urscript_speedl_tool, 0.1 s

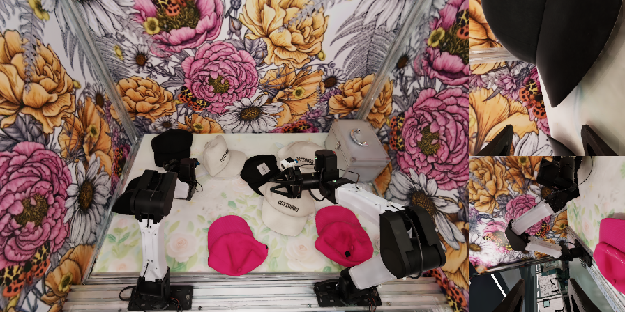R 126 649 426, -99 11 -4, 12 98 -15, 47. L -311 823 630, -68 31 67, 20 95 -23, 70. Camera 866, -1 76 65, 100 1 0

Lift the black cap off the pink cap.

speedl(in_tool([0.000, 0.000, 0.000, 0.00, 0.00, 0.00]), a=5) # right
rq_move(123) # right
speedl(in_tool([0.005, -0.015, 0.033, 0.00, 0.00, 0.00]), a=5) # left
rq_move(64) # left
